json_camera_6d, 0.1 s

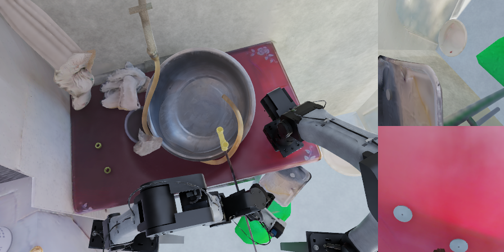R 269 51 847, 9 27 96, 48 83 -28, 0. L 257 226 872, 80 -1 61, -37 78 50, 9. Camera 855, -14 -39 -91
{"right": {"position": [0.269, 0.051, 0.847], "rotation": [0.873, -0.485, 0.059, 0.480, 0.831, -0.282], "gripper": 0.000}, "left": {"position": [0.257, 0.226, 0.872], "rotation": [0.477, 0.627, -0.616, -0.373, 0.779, 0.504], "gripper": 0.009}}

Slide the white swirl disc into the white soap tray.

{"right": {"position": [0.258, 0.038, 0.843], "rotation": [0.858, -0.507, 0.085, 0.511, 0.824, -0.245], "gripper": 0.000}, "left": {"position": [0.253, 0.221, 0.858], "rotation": [0.469, 0.625, -0.624, -0.353, 0.780, 0.516], "gripper": 0.000}}
